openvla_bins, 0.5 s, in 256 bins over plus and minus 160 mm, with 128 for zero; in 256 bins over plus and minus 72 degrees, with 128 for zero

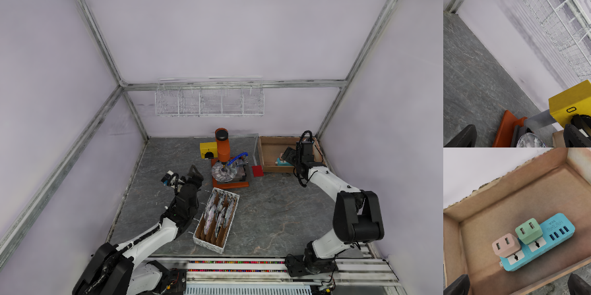R 374 47 932, 17 -16 97, 86 50 -7, 86. L -147 115 798, -17 -63 76, 63 -66 -40, 76. Camera 882, -2 -66 -75

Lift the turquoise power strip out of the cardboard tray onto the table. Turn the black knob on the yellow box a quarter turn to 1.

150 110 144 113 132 168 222 203 124 118 146 169 98 154
